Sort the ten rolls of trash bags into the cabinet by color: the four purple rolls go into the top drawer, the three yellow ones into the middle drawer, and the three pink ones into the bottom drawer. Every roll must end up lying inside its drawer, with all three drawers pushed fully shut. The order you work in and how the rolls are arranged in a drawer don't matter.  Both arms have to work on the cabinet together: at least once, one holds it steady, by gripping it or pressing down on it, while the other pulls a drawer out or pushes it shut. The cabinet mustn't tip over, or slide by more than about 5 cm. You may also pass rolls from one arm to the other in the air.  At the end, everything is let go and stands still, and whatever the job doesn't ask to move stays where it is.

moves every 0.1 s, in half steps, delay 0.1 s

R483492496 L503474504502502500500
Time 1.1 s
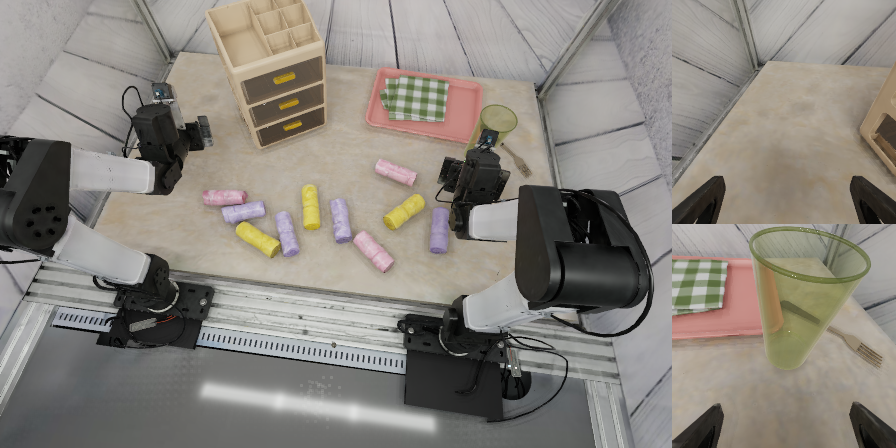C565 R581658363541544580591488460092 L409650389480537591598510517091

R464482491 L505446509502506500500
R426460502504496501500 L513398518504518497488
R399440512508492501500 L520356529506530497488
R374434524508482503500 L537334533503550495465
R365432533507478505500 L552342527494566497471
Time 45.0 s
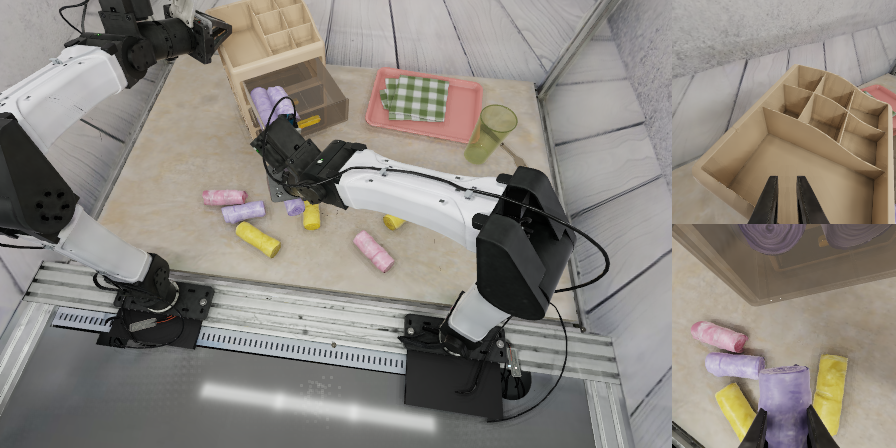C565 R476634344468579553594517531025 L444605407555535576580503440013

R584358525511488476500 L492544501486496502500
R578382554513486476500 L492542501488496502500
R570404581513486478500 L492542501488496502500
R556444609511486480500 L492544501486496504500
R536484624507484481500 L492544501486496504500
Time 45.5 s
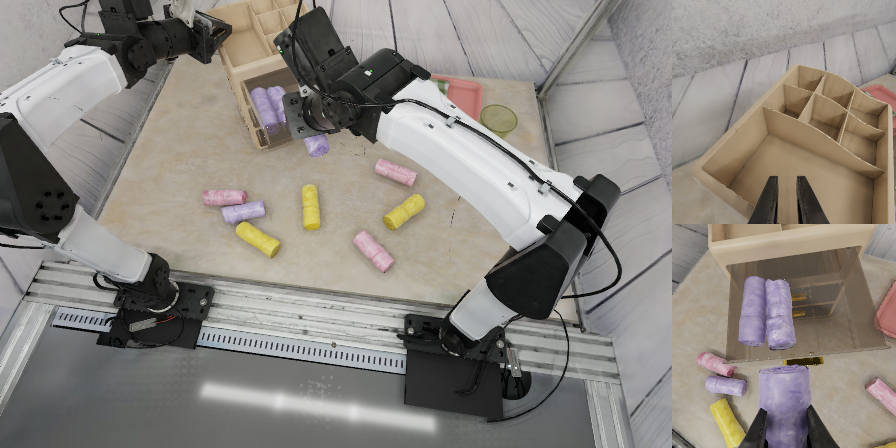C565 R488604360471571564594507535025 L444605407555535576580503440013

R519520608499484482500 L492544501486496502500
R511526591498484486500 L492544501488496502500
R504518558497486490500 L492542501488496502500
R499508536499488494500 L492544501486496504500
R496508513498490498500 L492544501486496504500
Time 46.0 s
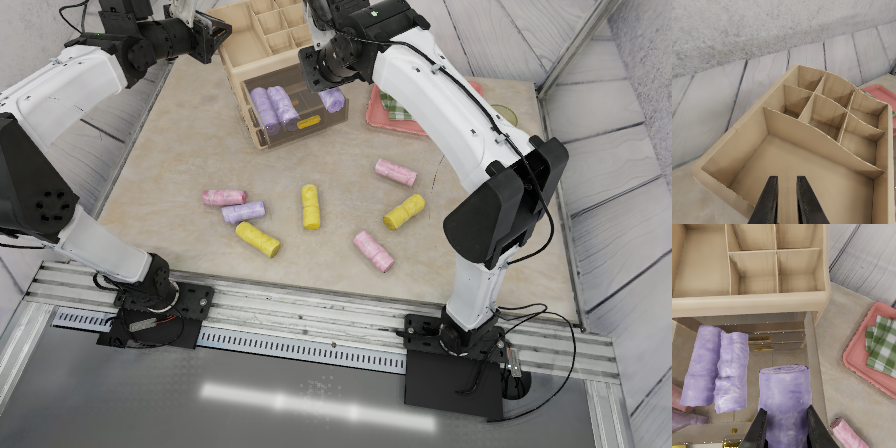C565 R492606380475572565592498538025 L444605407555535576580503440013

R496516501496494499500 L492544501486496502500
R498518498494496499500 L492542501488496502500
R498518498 L492544501488496502500
R498518500 L492544501486496504500
R498518498 L492544501486496504500
R498518498 L492544501486496502500
R498516498 L492542501488496502500
R498516500 L492542501488496502500
R500518500 L492544501486496502500
R498516500 L492544501486496504500
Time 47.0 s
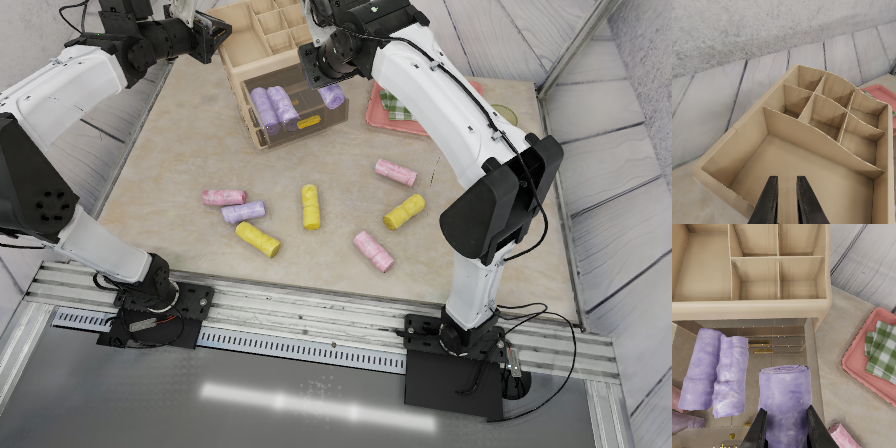C565 R491606380474572564592498539025 L444605407555535576580503440013

R498514498 L492544501486496504500
R498514500 L492544501486496502500
R498514500 L492542501488496502500
R498514498 L492544503488496502500
R498514500 L492544501486496504500
R498514500 L492544501486496504500
R498514500 L492544501486496502500
R498514500 L492542501488496502500
R498514500 L492542501488496504500
R498514498 L492544501486496504500
R500512500 L492544501486496502500
R502508500 L492544501486496502500
R502506500 L492544501488496502500
R502504500 L492544501486496504500
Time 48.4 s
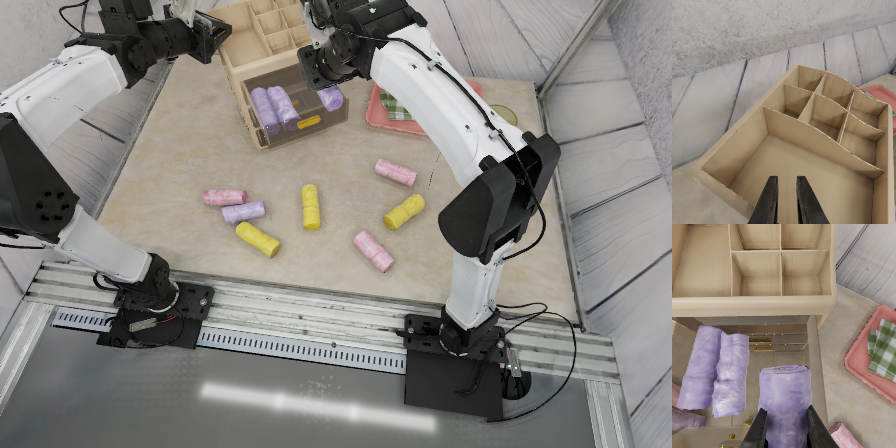C565 R491607380473573563592499540025 L444605407555535576580503440013

R502504500 L492544501486496504500
R502504500 L492544501486496502500
R494504515500498500500 L492542501488496502500
R488502530502498502500 L492542503488496504500
R477516554 L492544501486496504500
R471530567505498503500 L492544501486496502500
R479560549500498502500 L492544501486496502500
R489582524498498500500 L492544501488496504500
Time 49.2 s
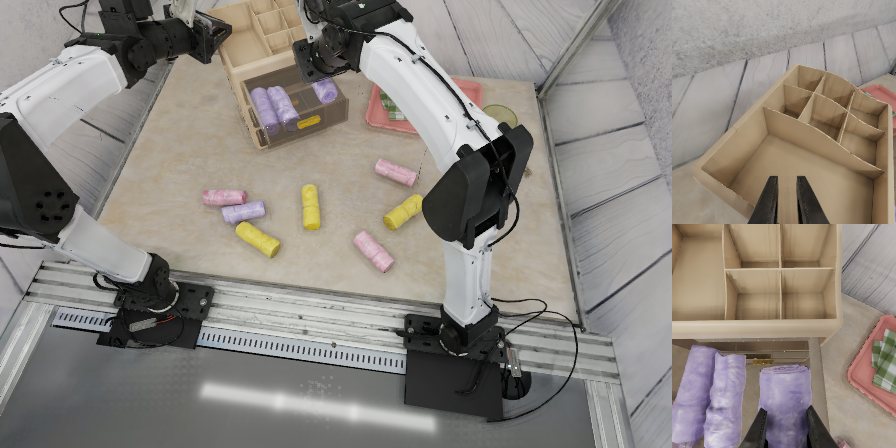C565 R487612389473573563591499541025 L444605407555535576580503440013

R495572509 L492544501486496504500
R497550505 L492544501486496502500
R495508509511500507500 L492544501486496502500
R495490509513500508500 L492542501488496504500
R494480503511500507514 L492544501486496504500
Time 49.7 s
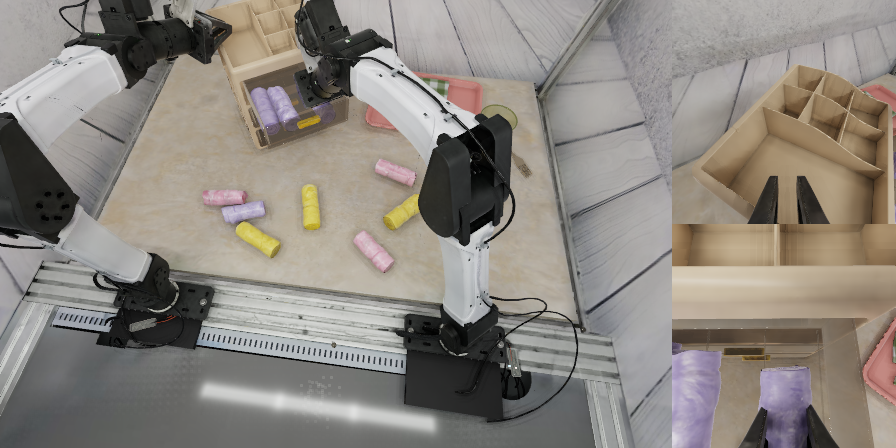C565 R487628390474576560591498541025 L444605407555535576580503440013

R494474497511500505513 L492544501486496502500
R493470495509500505514 L492544501486496502500
R497470494508502503507 L492544501488496504500
R504448487506504501500 L492544501486494504500
R510422482506504503500 L492544501486496504500
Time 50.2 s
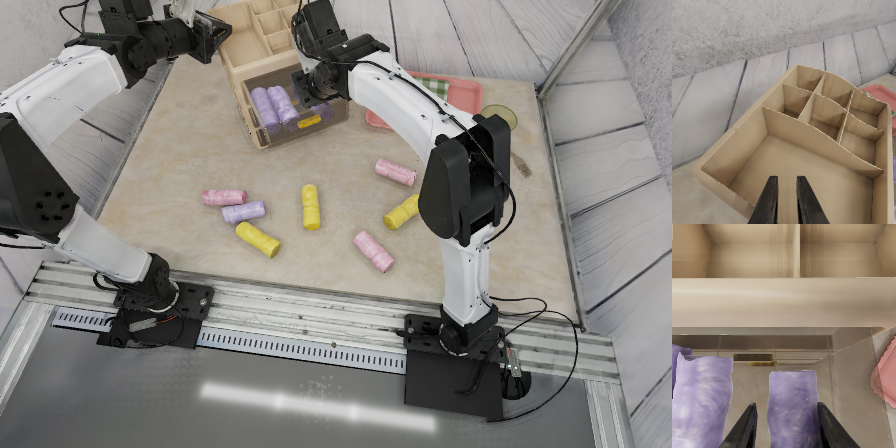C565 R485627390472574561590500543044 L444605406555535576580503440013

R522390458508504501500 L492544501486496502500
R533372435506506501500 L492544501488496504500
R530402397499494496500 L492542503488496504500
R515434373495480493500 L492544501486496504500
R481484347492458487500 L492544501486496502500
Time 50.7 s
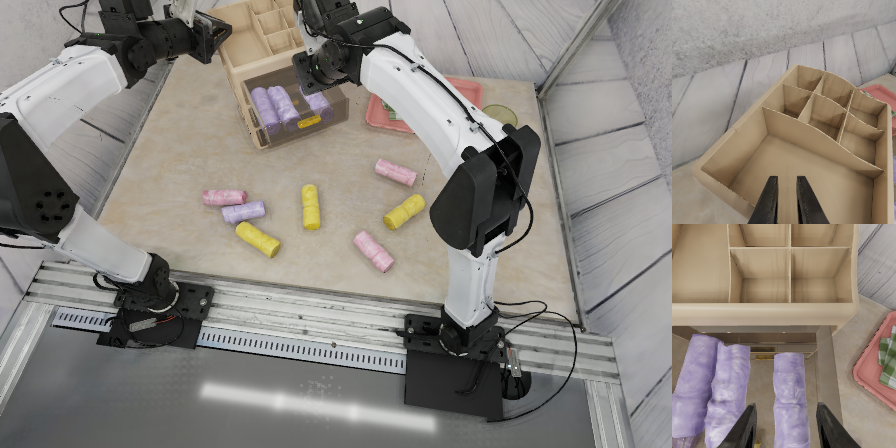C565 R488609380470572563590499544044 L444605406555535576580503440013

R453526335489440481500 L492544501486496504500
R426556335493420477505 L492544501488496504500
R415566338497408476505 L492544501488496504500
R410590365501402476505 L492544501486496504500
R408608392505398477500 L492544501486494502500
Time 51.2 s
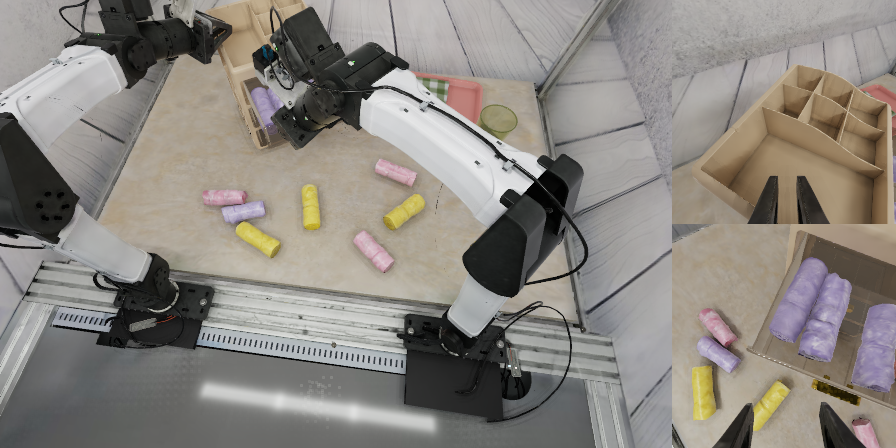C565 R475619350457580541559491580049 L444605406555535576580503440013

R404626420510396482505 L492544501486496502500
R398648437512396484500 L492544501486496504500
R399652454512404488500 L492544501486496504500
R400638461515412494500 L492544501486494502500
R410602474516432502500 L492542503488496502500
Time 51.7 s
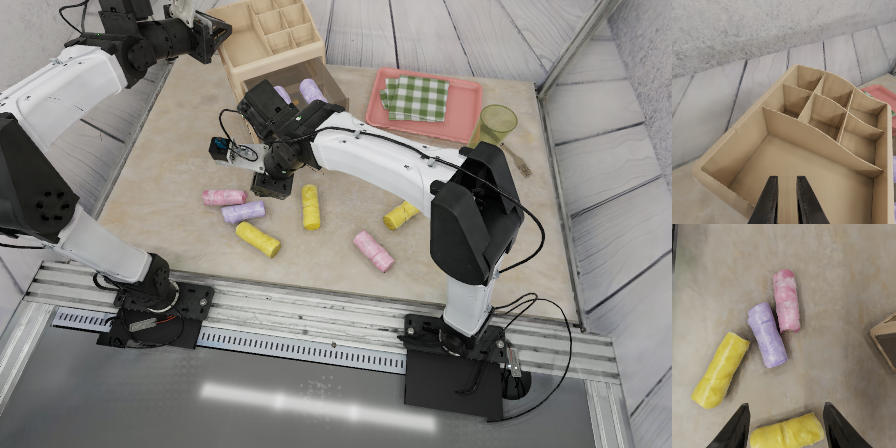C565 R458646339450585515502484599054 L444605406555535576580503440013

R419574483515448506500 L492542503488496504500
R438544490511468507500 L492544501486496504500
R453526496507482507500 L492544501486494504500
R481518495501492504500 L492544501486496502500
R501520492494496501500 L492542503488496502500
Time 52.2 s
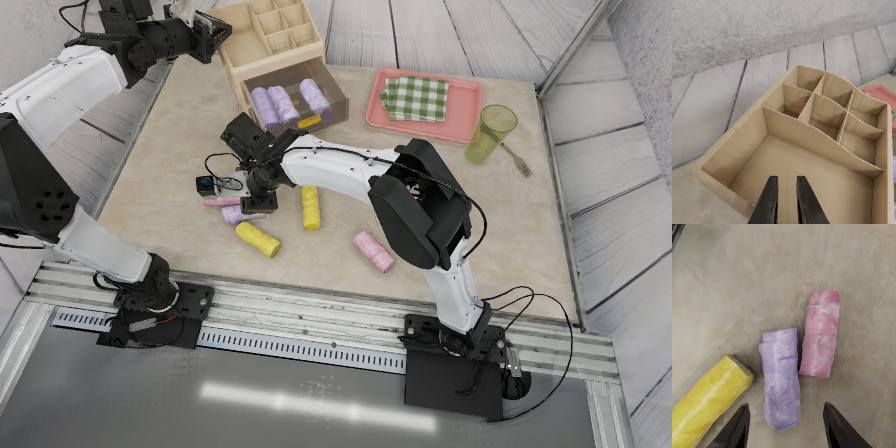C565 R448658338446584511483477596054 L444605406555535576580503440013

R507518489494498499500 L492544501488496504500
R506520485492498497500 L492544501486496504500
R506520483492496497500 L492544501486494502500
R506520483492496497500 L492544501486496504500
R508520483492498497500 L492544501486496504500
R508520483491498495500 L492544501486496504500
R508522485491498495500 L492542503488496504500
R508522485493498495500 L492542503488496502500
R508520483494498497500 L492542503488494502500
R508520485492498497500 L492544501486496504500
R508520485491498495500 L492544501486496504500
R508522483491498495500 L492544501486496504500
R508522483491498495500 L492542503488496502500
R508520483491498495500 L492542503488494502500
R508520483491498495500 L492542501488496504500
R508522483491498495500 L492544501486496504500
R508522485491498495500 L492544501486496504500
R508522483491498495500 L492544501486494502500
R508522483491498495500 L492542503488494502500
R508522483491498495500 L492542503488496504500
R508522483491498495500 L492544501486496504500
R508522483491498495500 L492544501486496504500
R508520485493498495500 L492544501486494502500
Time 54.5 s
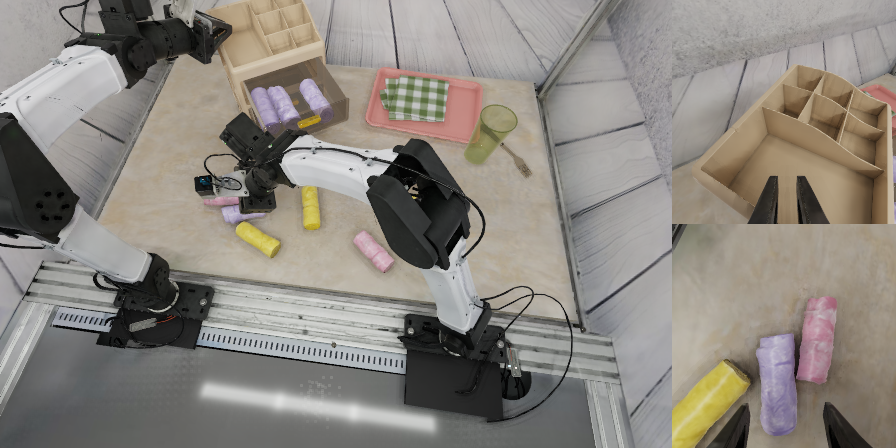C565 R447658338446583510483477596054 L444605406555535576580503440013

R508518487494498497500 L492542501488496502500
R509514489495498497500 L492544503488496504500
R507512491 L492544501486496504500
R505508491 L492544501486494502500
R505508491 L492544501486494502500
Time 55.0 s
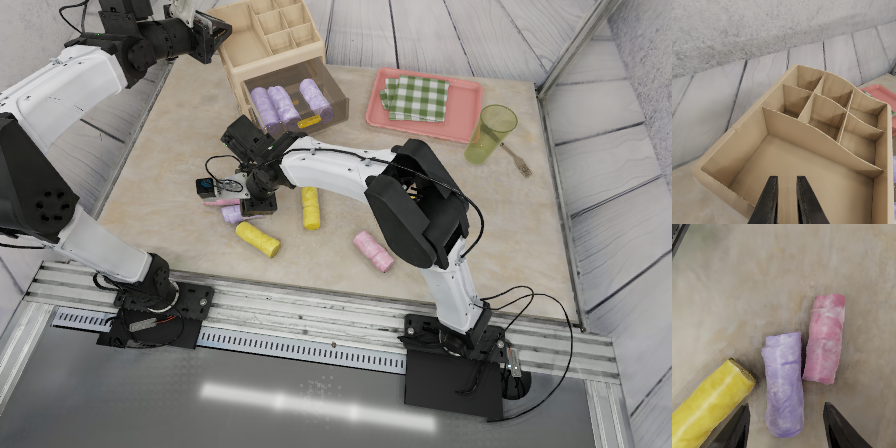C565 R448659338446584509482478596054 L444605406555535576580503440013

R487510496500496500489 L492544501486496504500
R470510502501494504489 L492544501486496504500
R463530509503492506493 L492544501486496504500
R458540516505492507500 L492542503488496504500
R471544512505494505500 L492542503488494504500
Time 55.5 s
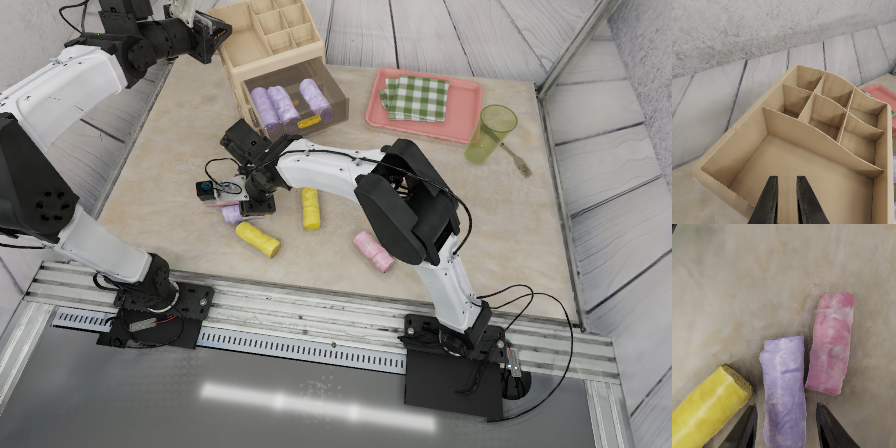C565 R446665339447584507480480596043 L444605406555535576580503440013

R481542509505496503500 L492542503488496504500
R489530506503498504500 L492544501486496502500
R495524505 L492544501486494502500
R493516509503498504484 L492544501486496502500
R492508513503498506484 L492544501486496504500
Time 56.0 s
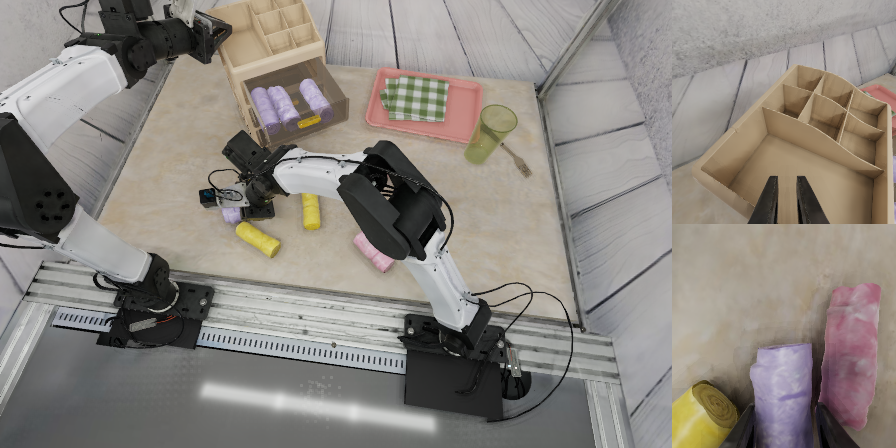C565 R444672340446584507479479596035 L444605406555535576580503440013

R489502512503498506486 L492544501486496504500
R491498509503500504492 L492544501486496502500
R493498509503500504494 L492544503488496502500
R495498509 L492542503488494504500
R495498509 L492544501486494504500
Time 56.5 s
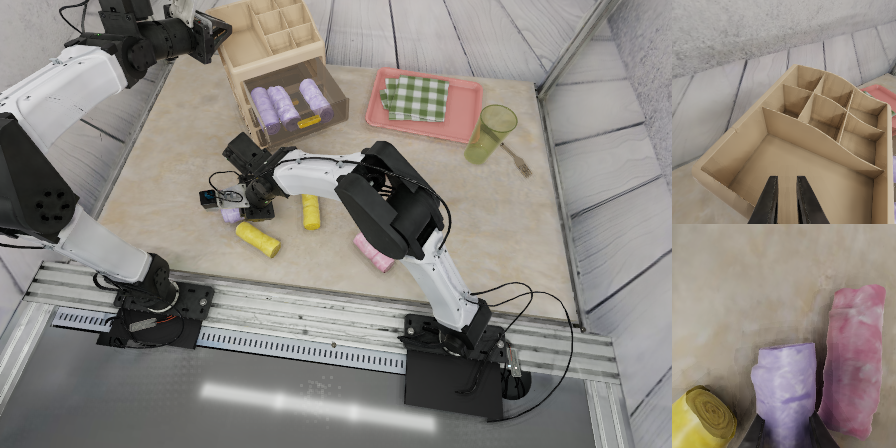C565 R443673340446584507479479595026 L444605406555535576580503440013

R495498509 L492544501486496502500
R495498507502500502506 L492544501486496502500
R495498507 L492544501486496504500
R497468508502504502500 L492544501486496504500
R497436510500510502500 L492544501486494502500
R499386508501524504500 L492542503488494504500
R499340508501538508500 L492542503488496504500
R510292513500558514500 L492544501486496504500
R516256516499570520500 L492544501486496502500
R534248528497584525500 L492544501486494502500
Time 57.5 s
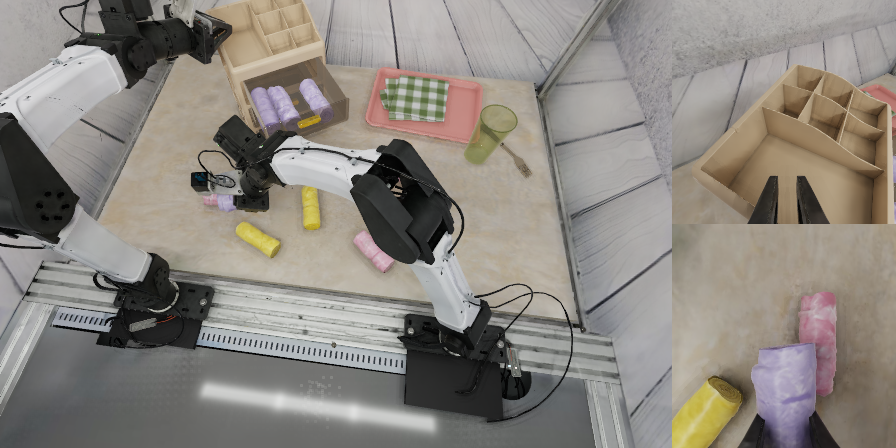C565 R444652341447584515500482598026 L444605406555535576580503440013

R554262537493594525500 L492544501488496504500
R582292553491602523500 L492544501486496504500
R604312566491608523500 L492544501486496504500
R629344587493608523500 L492544501486494502500
R650362604497606523500 L492542503488494502500
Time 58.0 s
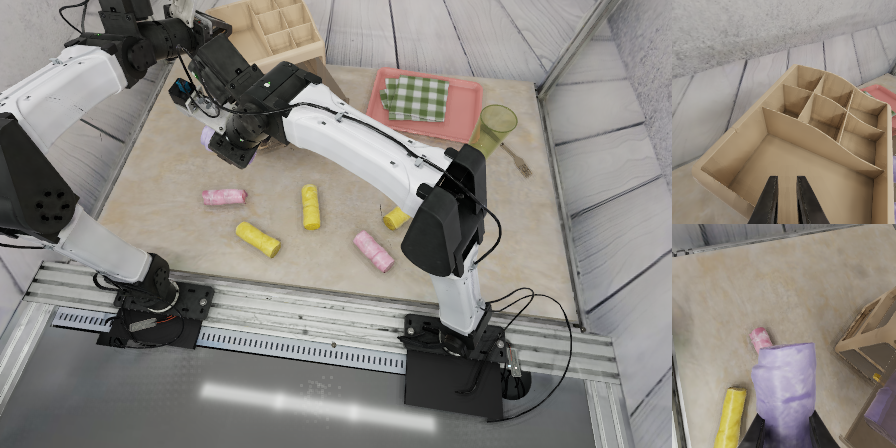C565 R452615351451577540554491584026 L444605406555535576580503440013

R659404613501596520500 L492544503488496504500
R655436614504586518500 L492544501486496504500
R631462597508568515500 L492544501486496504500
R608472580510554513500 L492544501486496502500
R574468554514534512500 L492542503488496502500
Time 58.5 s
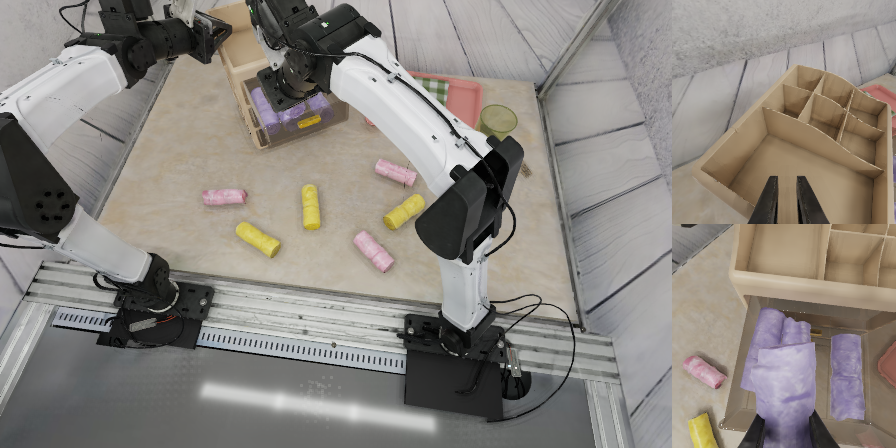C565 R479612373472578556588497548026 L444605406555535576580503440013

R548454540516522514500 L492542503488494504500
R521452519516510512500 L492544501486494504500
R503452506514504510500 L492544501486496502500
R498452498513502508500 L492544501486496502500
R500452498513502508500 L492544501486496504500
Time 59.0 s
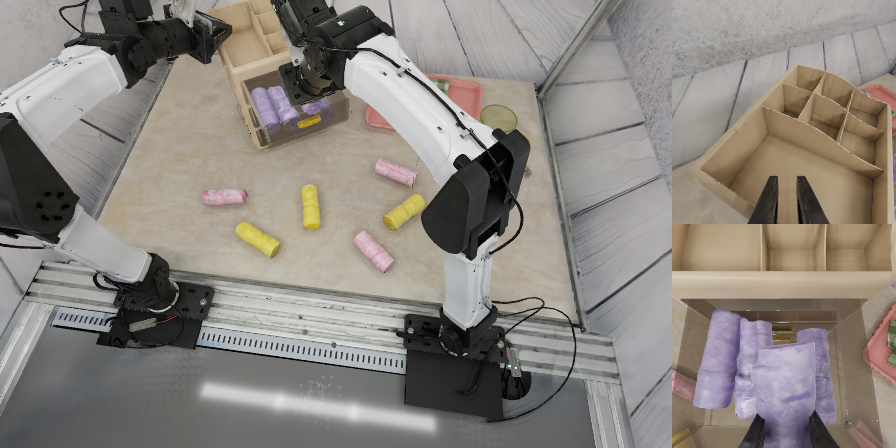C565 R483614377475578558591498542026 L444605406555535576580503440013

R502452502513504508500 L492544501486494504500
R504452501513504508500 L492544501486494502500
R504452501513504508500 L492542503488496504500
R504452501513504508500 L492544503488496504500
R504452501513504508500 L492544501486496504500
R504452501513504508500 L492544501486496502500
R504454501513504508500 L492544501486494502500
R504462501511502507500 L492544501486494504500
R503480504506502503500 L492544501486496504500
R501496504 L492544501486496504500
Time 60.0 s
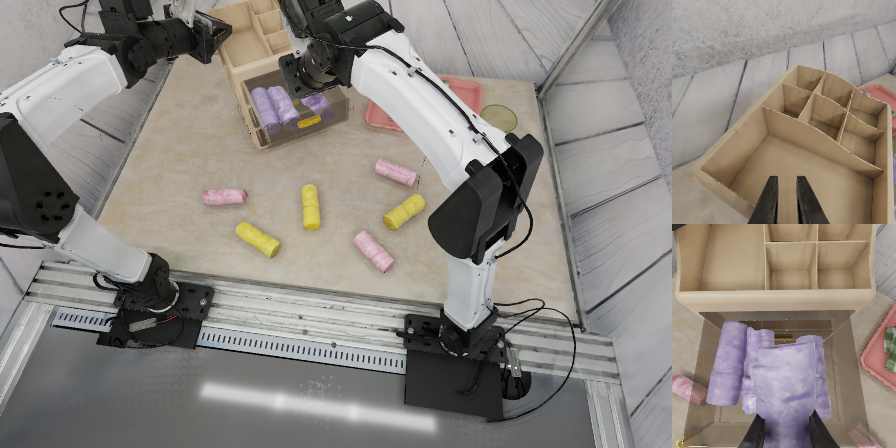C565 R483607376472574562591500541026 L444605406555535576580503440013

R501504504 L492544503488494504500
R501504504 L492542503488496502500
R501504504 L492544501488496502500
R501504504 L492544501486496504500
R501504504 L492544501486496504500
R501504504 L492544501486494502500
R501504504 L492544501488494502500
R501504504 L492544503488496504500
R501504504 L492544501486496504500
R501504504 L492544501486496504500
R501504504 L492544501486496502500
R498504502 L492544503488494504500
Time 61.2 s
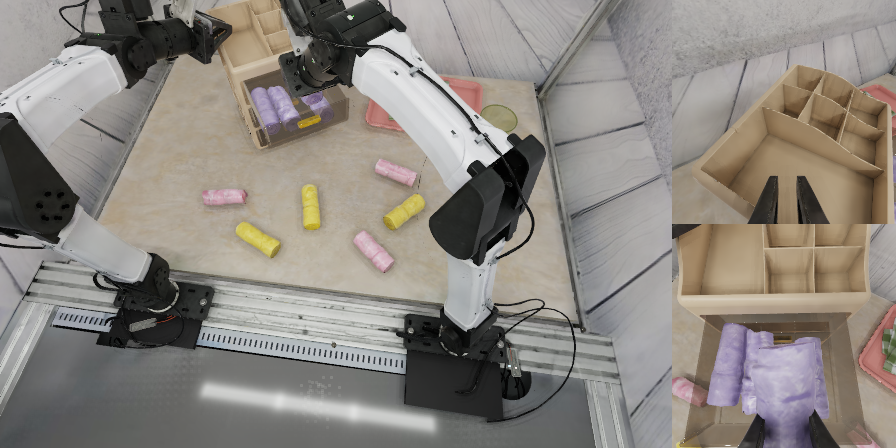C565 R484607376473573562591499541026 L444605406555535576580503440013

R498504502 L492542503488494504500
R494512517500502498500 L492544501486494502500
R488518532499502496500 L492544501486496502500
R475532556502502498500 L492544501486496504500
R470550573502500500500 L492544501486496504500
R481582551499498496500 L492544501486494504500
R494598531497498496500 L492542501488496502500
R500586516 L492542503488496504500
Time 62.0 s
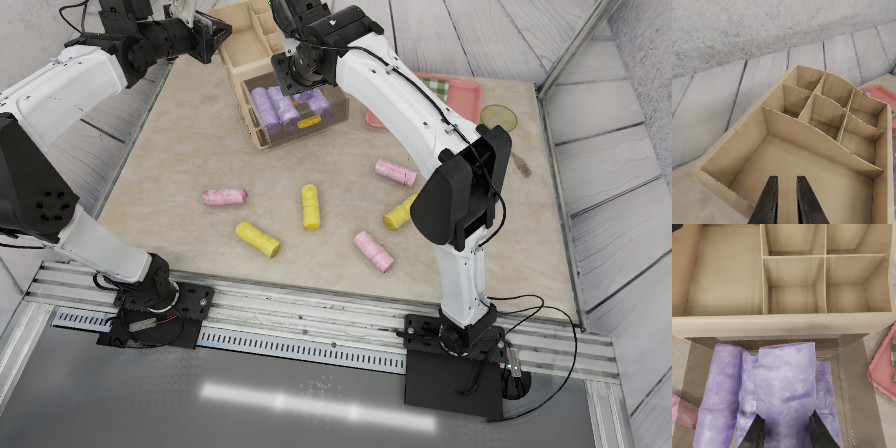C565 R479616384474574562592499540026 L444605406555535576580503440013

R501556510 L492544501486494502500
R496510515509498507500 L492544501486494502500
R499506508507498505500 L492544501486494504500
R503500504505498503514 L492544501486494504500
R506496501502498502513 L490544501486494504500
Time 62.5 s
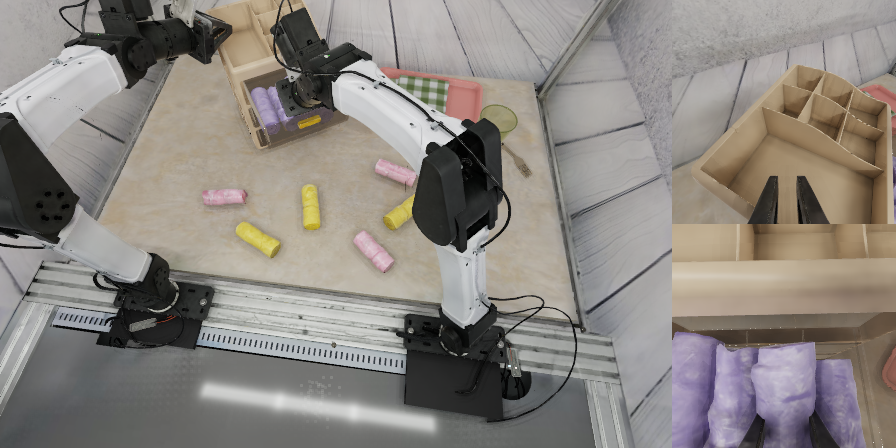C565 R478628386474573563592499540030 L445605406555534576580503440013

R508492499500498500514 L490544501486494504500
R508492497500498498506 L492544503488494504500
R509464493 L492542503488494504500
R511438488 L492544501488494504500
R519402461502498500500 L490544501486494504500
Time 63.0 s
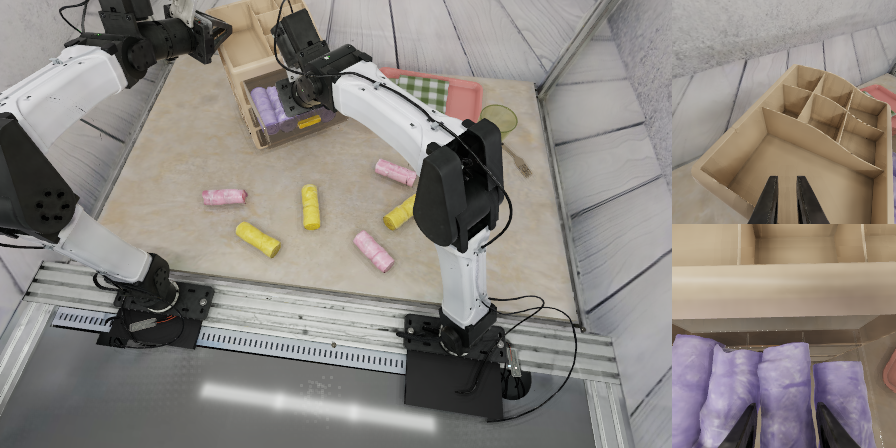C565 R479625385473573563592499540043 L445605406555534576580503440013

R527388436 L490544501486494504500
R540424412504500499500 L492544501486494504500
R541452403510500503500 L492544501486494504500
R539492404521500509513 L492544501488494504500
R530512423534500513513 L492544503488494504500
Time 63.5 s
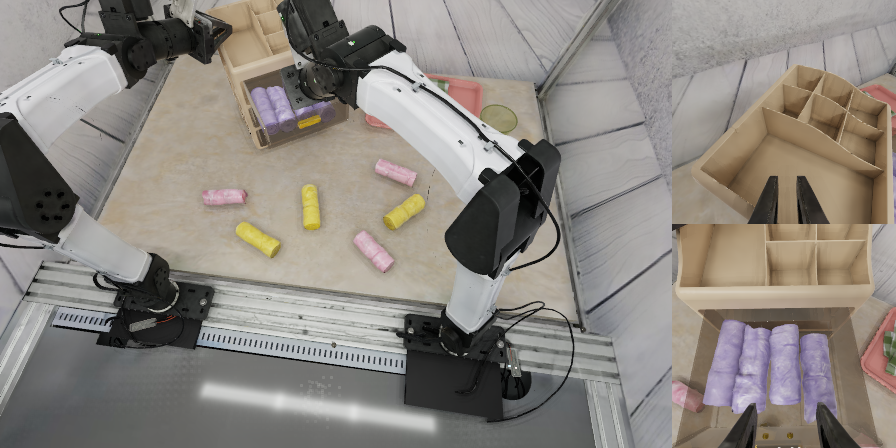C565 R486611370471569567591498541049 L445605406555534576580503440013

R520528443545500520519 L492544501486494504500
R512526454554500525513 L492544501486494504500
R503532477554502525510 L490544501486494504500
R494532497552502525500 L492544501486494504500
R486520518541502520500 L492544503488494504500
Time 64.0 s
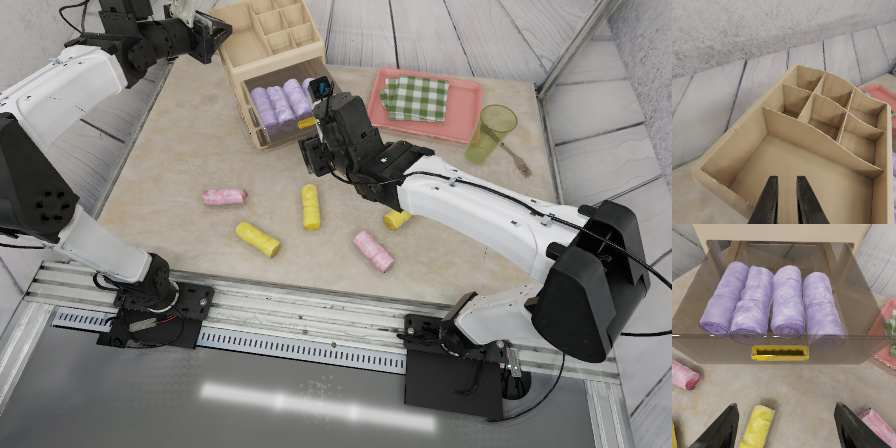C565 R491627355466550579591497541071 L445605406555534576580503440013

R487514522530502516500 L492542503488494504500
R483482525522500513500 L492544501486494504500
R484474518514500510500 L492544501486494504500
R489482512507500505500 L492544501486494504500
R493494509 L492544501486494504500
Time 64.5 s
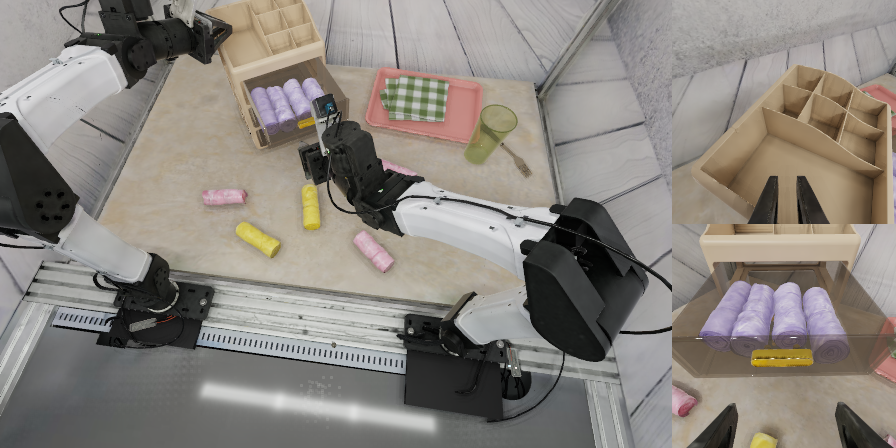C565 R490627357463538585592500540071 L445605406555534576580503440013

R493496507 L492544503488494504500
R493498507 L490542503488494504500
R495498507 L490544501486494504500
R495498507 L492544501486494504500
R493500507 L492544501486494504500
R495500507 L490544503488494504500
R493500507 L490542503488494504500
R495500507 L492544501486494504500
R495500507 L490544501486494504500
R495500507 L492544501486494504500
R495500507 L492544501486494504500
R495500507 L492542503488494504500
R495500507 L492542503488494504500
R495500505 L492542501488494504500
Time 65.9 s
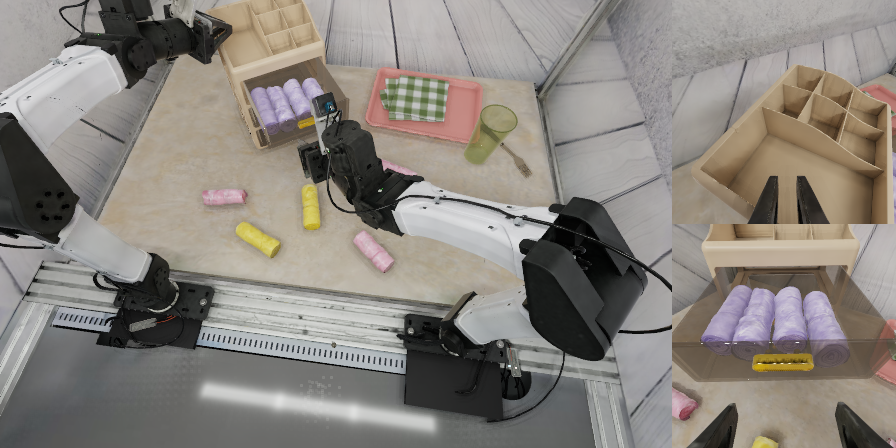C565 R490627358463537585592500540071 L445605406555534576580503440013

R498498502 L490544501486494504500
L490544501486494504500
L492544501486494504500
R493492519502498502500 L492544501486494504500
R485488538 L490544503488494504500
R474490556 L492542503488494504500
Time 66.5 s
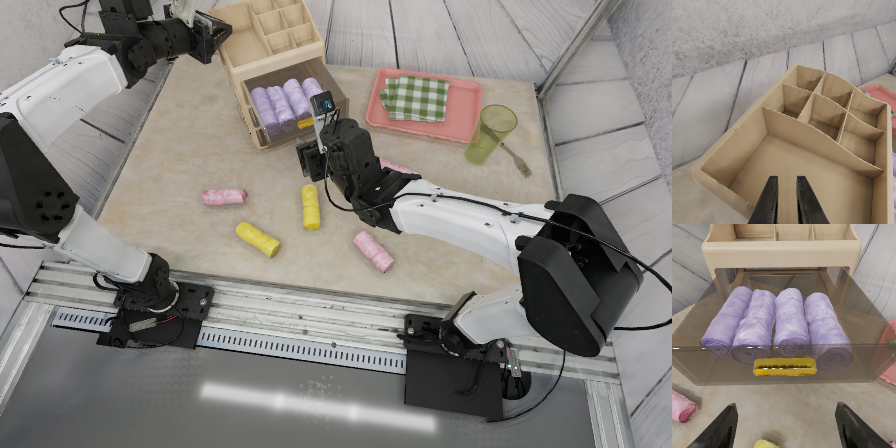C565 R488626360463536586592500540071 L445605406555534576580503440013

R469494567 L492544501486494504500
R464506578 L492544501486494504500
R459512584498494498500 L492544501486494504500
R456514591496494499500 L492544501486494504500
R456514591495494497500 L492542503488494504500
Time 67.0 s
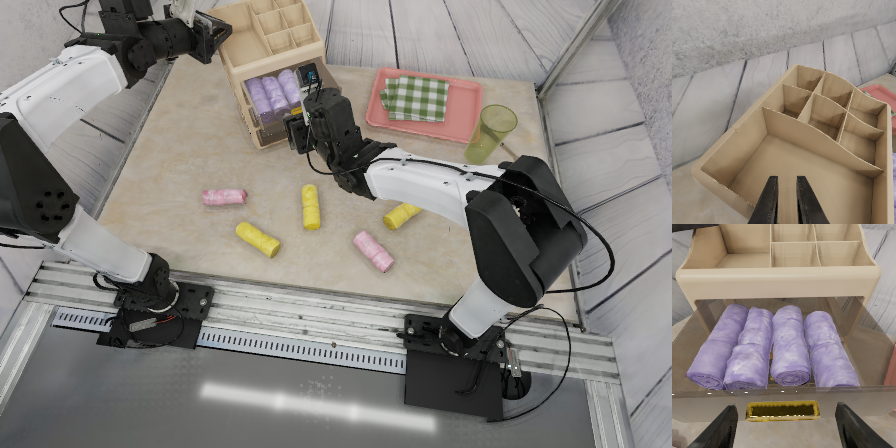C565 R482625375463535586592500539071 L445605406555534576580503440013

R461514582495494497500 L492542503488494504500
R466514575495496497500 L490542503488494504500
R476516558494496497500 L490544501486494504500
R482516543494496497500 L492544501486494504500
R488518530493496495500 L492544501486494504500
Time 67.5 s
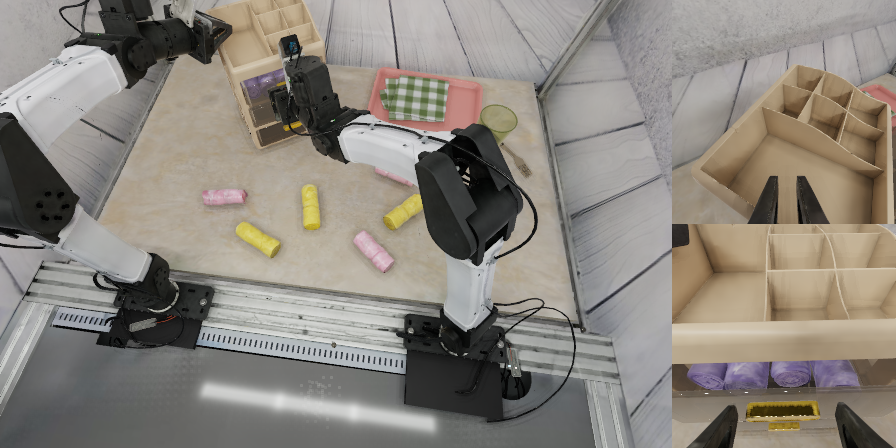C565 R473625393463534586592500540071 L445605406555534576580503440013

R489518526493496495500 L492544501486494504500
R491520523494496497500 L490544501488494504500
R493520521494496497500 L492542503488494504500
R496522515494496497500 L492542501486496502500
R498522512495498497500 L494544501486496502500
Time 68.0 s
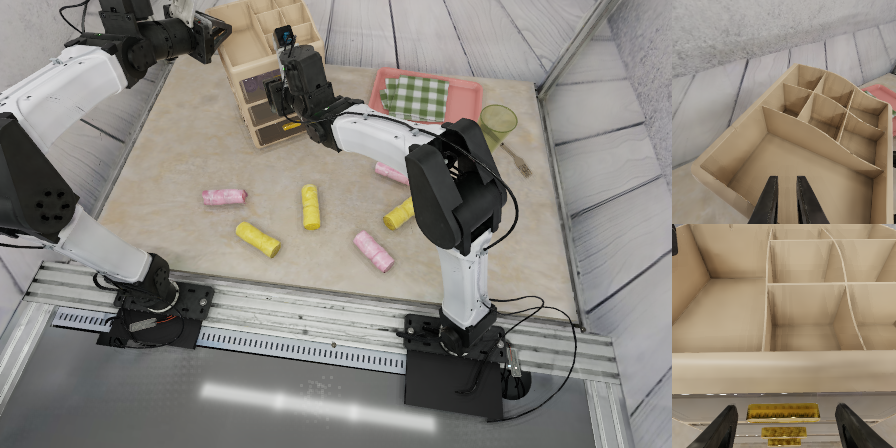C565 R471625397462535586591500540071 L444605407554535576581504441013

R506528501495498497500 L494542499486496502500
R511534492494498497500 L496540499488498502500
R512530484496498499500 L496540499488498502500
R515524476 L496542499488498502500
R520514457498500498500 L496542499486496502500
